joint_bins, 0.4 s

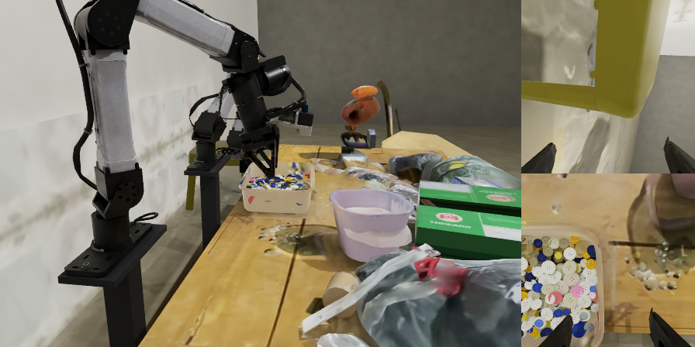R joints 43 89 67 -55 14 41, 260 -117 444, 32 -1 -95, 1 -100 1, 65. L joints 69 140 31 77 -31 -108, 59 701 253, -22 87 -45, -10 43 90, 92. Camera 358 -947 668, -14 95 -27, 99 14 0

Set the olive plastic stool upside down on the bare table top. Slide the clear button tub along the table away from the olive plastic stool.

130 137 110 154 128 130 165 152 129 119 144 147 141 255
